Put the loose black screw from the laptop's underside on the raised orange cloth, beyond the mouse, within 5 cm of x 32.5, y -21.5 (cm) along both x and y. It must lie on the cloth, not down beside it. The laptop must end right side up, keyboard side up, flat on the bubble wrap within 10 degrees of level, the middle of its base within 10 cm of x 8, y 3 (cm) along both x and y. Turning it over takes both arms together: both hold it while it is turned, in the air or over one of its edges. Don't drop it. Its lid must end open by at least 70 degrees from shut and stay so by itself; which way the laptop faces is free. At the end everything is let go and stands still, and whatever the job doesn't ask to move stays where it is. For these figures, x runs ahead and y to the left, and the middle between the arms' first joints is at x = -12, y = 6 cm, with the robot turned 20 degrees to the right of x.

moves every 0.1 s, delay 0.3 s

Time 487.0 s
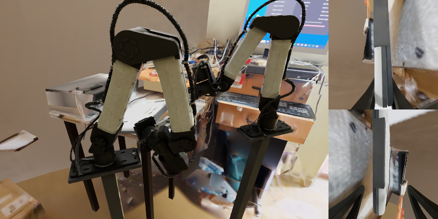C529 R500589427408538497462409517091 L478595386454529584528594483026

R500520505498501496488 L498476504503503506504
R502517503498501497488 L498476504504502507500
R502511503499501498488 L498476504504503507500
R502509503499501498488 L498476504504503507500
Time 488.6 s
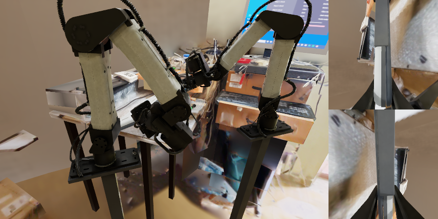C529 R496582432411545498455413521029 L479584388461545580552583478025

R505449508494498492494 L519468510495507489500
R504443508495498494494 L520465510496507488500
R504442506495498494504 L519465509496507487500
R502444504494498494500 L519465508497506486500
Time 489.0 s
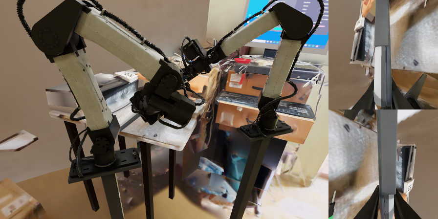C529 R499577433419559495442423528026 L481578389469557576563572472025

R501452501492497492500 L518470505496505485500
R501462498490497491500 L519476502494504483500
R502471495488497489500 L520480500492504481500
R505476493487498487500 L522482499491504478500
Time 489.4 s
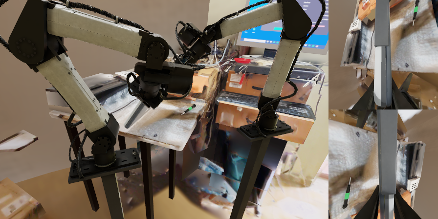C529 R503566434433574490428439534026 L485567391484568572575555465025

R507480492486499486500 L523484500491504477500
R509483491486499485500 L524485500492504476500
R509485491488499490500 L523488501494504481500
R511487490488500490500 L525488500495504481500
